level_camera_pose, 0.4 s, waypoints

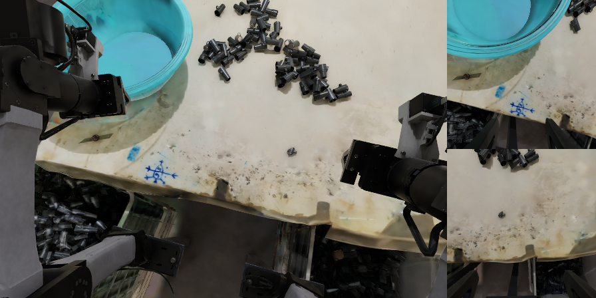R 262 397 109, 13 88 45, 97 -1 -26, 92. L -223 423 248, 7 91 42, 99 -10 7, 51. Camera 700, 0 94 33, 100 0 0
R566599277513588545597499474092 L444606312507591542599490507051

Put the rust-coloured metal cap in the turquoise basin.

L430616317498593537580479556051
